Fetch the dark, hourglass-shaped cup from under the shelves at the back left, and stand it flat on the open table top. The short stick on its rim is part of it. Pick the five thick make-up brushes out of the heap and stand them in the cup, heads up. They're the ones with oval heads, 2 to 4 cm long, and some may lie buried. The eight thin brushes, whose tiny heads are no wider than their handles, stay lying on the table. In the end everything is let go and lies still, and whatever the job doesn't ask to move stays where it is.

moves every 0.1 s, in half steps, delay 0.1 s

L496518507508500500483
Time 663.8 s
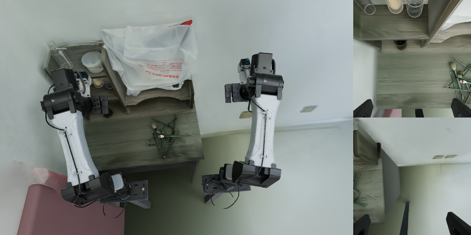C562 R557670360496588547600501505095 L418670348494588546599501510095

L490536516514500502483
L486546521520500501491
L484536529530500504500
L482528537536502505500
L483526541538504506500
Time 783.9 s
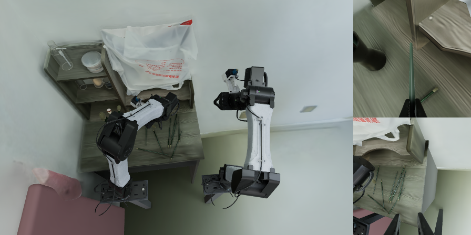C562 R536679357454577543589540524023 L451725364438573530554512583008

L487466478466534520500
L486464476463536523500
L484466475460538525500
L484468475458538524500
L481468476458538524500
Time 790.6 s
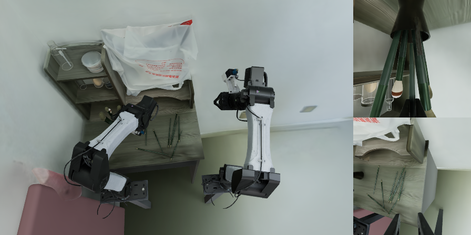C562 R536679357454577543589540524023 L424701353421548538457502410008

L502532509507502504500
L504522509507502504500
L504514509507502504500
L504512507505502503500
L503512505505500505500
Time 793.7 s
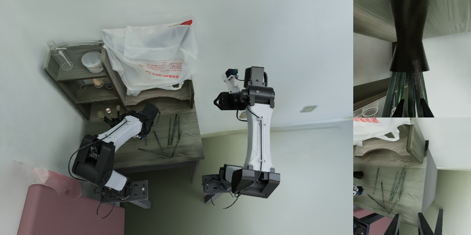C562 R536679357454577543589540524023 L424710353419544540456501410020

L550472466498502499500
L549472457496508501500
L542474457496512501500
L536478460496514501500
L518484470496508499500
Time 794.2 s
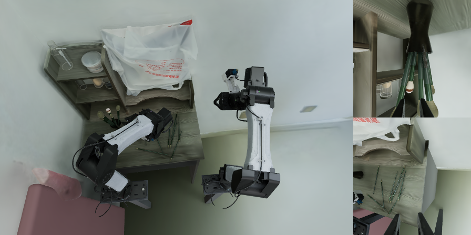C562 R536679357454577543589540524023 L437704349423543548447501415020

L515482475499506498500
L514484479499506498500
L518486480499508498500
L515486481499508496500
L510488484499506496500
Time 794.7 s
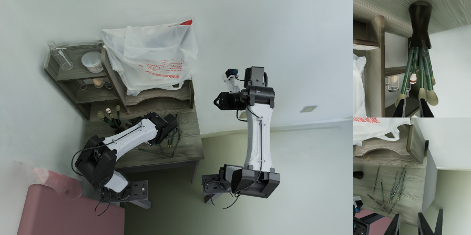C562 R536679357454577543589540524023 L442701346427542553441500419020

L510488484499506496500
L512490485499506498500
L512490485497506497500
L507492487
L501494490
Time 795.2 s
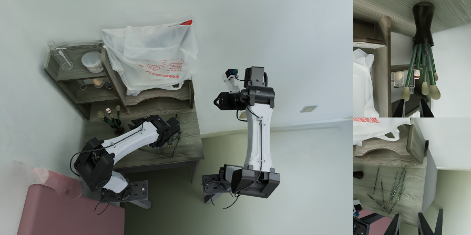C562 R536679357454577543589540524023 L445699345430542558436500423020

L496496491
L496498491
L496500491
L496500491
L498500493
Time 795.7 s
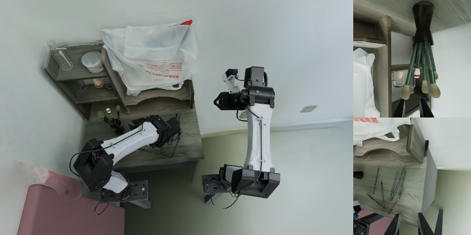C562 R536679357454577543589540524023 L445699344430542558436500423020

L499500496
hold
hold
hold
hold
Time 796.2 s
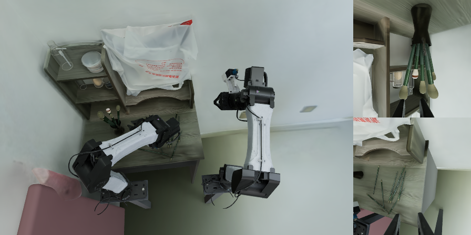C562 R536679357454577543589540524023 L445699343430544557437500423020

hold
hold
hold
hold
hold
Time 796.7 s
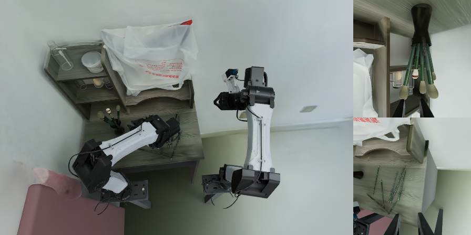C562 R536679357454577543589540524023 L445698343430544557437500423020

hold
hold
hold
hold
hold
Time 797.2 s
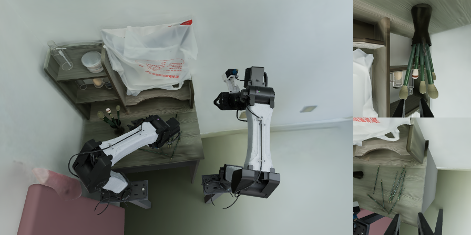C562 R536679357454577543589540524023 L445698343430544557437500423020

done
